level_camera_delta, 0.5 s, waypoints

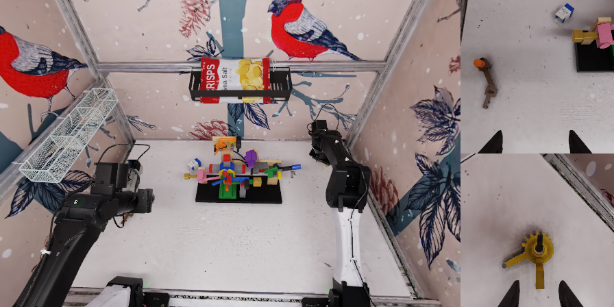R 426 754 679, 47 84 29, 69 -14 -71, 35. L -288 586 378, 2 80 60, 100 0 -3, 60. Camera 802, -1 72 70, 100 2 0

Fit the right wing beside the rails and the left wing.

R505521502498498501499 L500500500500500500501
